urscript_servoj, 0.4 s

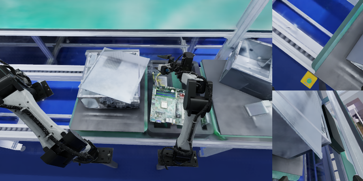R joints -6 123 82 21 -68 -78, 530 -129 176, 44 89 -13, 51 -13 85, 73. L joints 50 76 98 -84 7 11, 193 431 308, 39 28 -88, 61 -80 1, 94. Camera -98 -25 858, 52 3 -85, 4 -100 -2
servoj([-0.1045, 2.1507, 1.4329, 0.3604, -1.1875, -1.3679]) # right
rq_move(58) # right
servoj([0.8765, 1.3339, 1.7149, -1.4595, 0.1169, 0.1922]) # left
rq_move(0) # left

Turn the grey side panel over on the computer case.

servoj([-0.0803, 2.2983, 1.5146, 0.6330, -1.3606, -1.4855]) # right
rq_move(71) # right
servoj([0.8890, 1.3339, 1.7147, -1.4593, 0.1188, 0.1919]) # left
